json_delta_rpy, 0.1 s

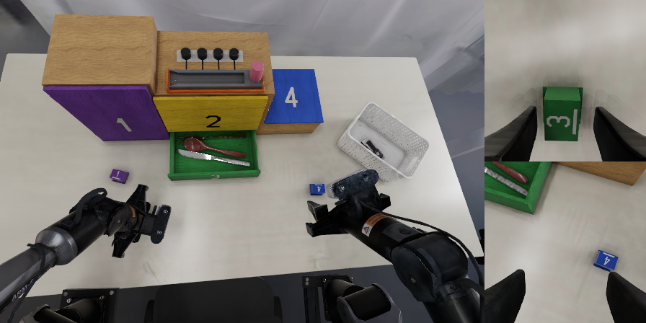R 214 -233 204, 47 15 -87, 30 -95 0, 63. L 204 193 30, 1 0 -100, -96 28 -1, 43. Camera 150 -6 707, 29 -10 -95, -5 -99 9

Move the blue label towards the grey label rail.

{"right": {"position": {"x": 8.4, "y": -9.8, "z": -21.4}, "rotation": {"roll": -0.6, "pitch": 3.1, "yaw": -3.0}, "grip": 0.64}, "left": {"position": {"x": 0.1, "y": 0.6, "z": 10.7}, "rotation": {"roll": -0.6, "pitch": -0.4, "yaw": 2.7}}}
